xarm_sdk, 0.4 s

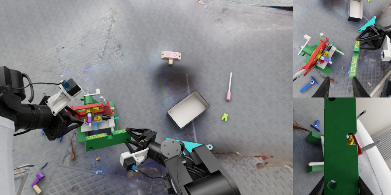R 304 -38 170, 71 66 -23, 57 -35 75, 48. L 367 88 319, 5 -52 -86, -90 -39 18, 39. Camera 165 -64 875, 34 -10 -93, -29 -96 0
right.set_servo_cartesian([304.3, -38.1, 170.4, 107.2, -38.5, 121.9])
right.set_gripper_position(432)
left.set_servo_cartesian([366.5, 87.6, 319.1, 168.1, -29.1, -61.0])
left.set_gripper_position(350)

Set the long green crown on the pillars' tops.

right.set_servo_cartesian([335.1, 1.0, 226.8, 93.6, -26.0, 134.8])
right.set_gripper_position(32)
left.set_servo_cartesian([366.9, 87.6, 319.1, 168.2, -29.1, -61.1])
left.set_gripper_position(359)
